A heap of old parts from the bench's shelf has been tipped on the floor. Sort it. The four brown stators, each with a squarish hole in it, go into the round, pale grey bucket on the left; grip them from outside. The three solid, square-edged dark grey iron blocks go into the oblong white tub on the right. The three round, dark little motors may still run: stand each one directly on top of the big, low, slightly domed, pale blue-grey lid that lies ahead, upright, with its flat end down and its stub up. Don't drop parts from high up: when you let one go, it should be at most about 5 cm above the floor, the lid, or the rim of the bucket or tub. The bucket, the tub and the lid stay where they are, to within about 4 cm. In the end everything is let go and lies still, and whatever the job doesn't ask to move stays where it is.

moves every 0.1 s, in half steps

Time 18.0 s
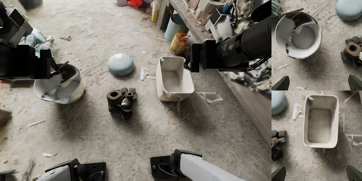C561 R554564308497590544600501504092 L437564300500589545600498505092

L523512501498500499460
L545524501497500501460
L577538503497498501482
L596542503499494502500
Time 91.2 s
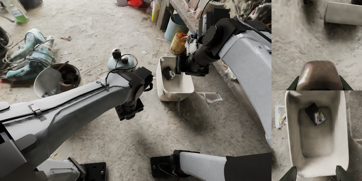C561 R555592325504593537600499491060 L498622289501600499590500545054

hold
hold
L475486510
L452470519502500501490
L424444529506502502490
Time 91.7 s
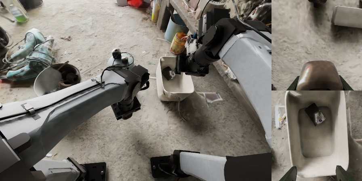C561 R555592325504593537600499491060 L493620289499600497589502546054

L408422538509504501490
L392406544511508502490
L381402546512510503490
L376408547509514504490
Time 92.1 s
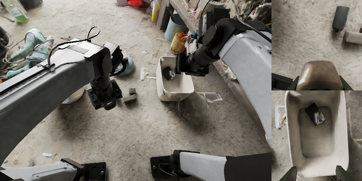C561 R555592325504593537600499491060 L475604295500600499587501550054

L372412545506516506490
L364436550504518505490
L358458553501518506490
L349498559501520506490
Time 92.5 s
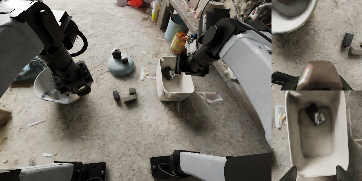C561 R555592325504593537600499491060 L451591303499600504586499550054

L345524561501520506490
L345540558499520504490
L346544557501520503490
L374580542499520502490
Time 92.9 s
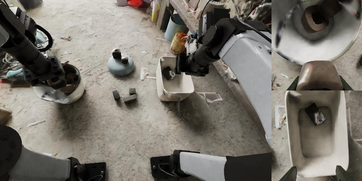C561 R555592325504593537600499491060 L421597313496600507587500549054

L403614527496520499490
L452630507492518497490
L490640486486514493490
R477510499496498502494 L508616481486510493490
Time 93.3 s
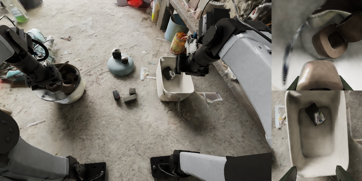C561 R555592325504593537600499491059 L414612315496600508590501544054

R453520498492498502494 L510588485490508493490
R416536497482494502500 L508558488492506495514
R391554495473494501500 L507542490493504496513
R373572496467494500500 L505510492493504496511
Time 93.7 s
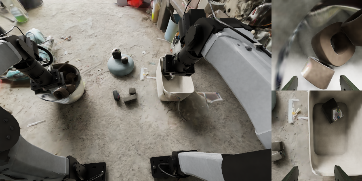C561 R540595325499595531600501498055 L414617315495600507590501543066

R365580498463496497500 L508486491494504494500
R362580495463496497500 L508450496499504497500
R359578496464498496500 L507426500507504500500
R372580495466498494500 L522412495526510508500
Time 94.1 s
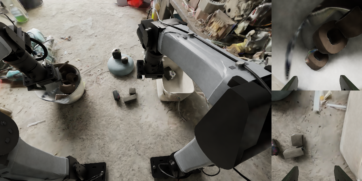C561 R515606324498599513600501505055 L415606314494599509590501543066

R381584496467498495500 L537414491541516515500
R422588494475502498500 L550432475541516515500
R458588491482502498500 L558458466529516510500
R484564492488504500500 L541506474509512501500
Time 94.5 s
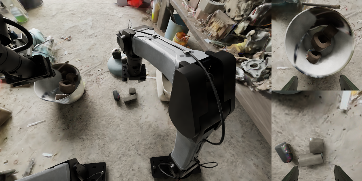C561 R502615326498600506600502506055 L420586311484591538593501538066

R497550483486502496500 L523536487495508497500
R502544479484500495500 L512556496487506494500
R502542479487500494500 L511556498486506493500
R502540479487500494500 L510554499487506494500
